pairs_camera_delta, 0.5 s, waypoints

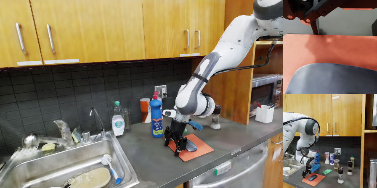R 148 290 692, -25 96 7, -36 -16 92, 87. Camera 441, -8 -97 -21

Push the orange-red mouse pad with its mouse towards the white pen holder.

position x=+53 y=-11 z=+4 rotation rx=-0.8 ry=+0.1 rz=-0.8 grip=-1
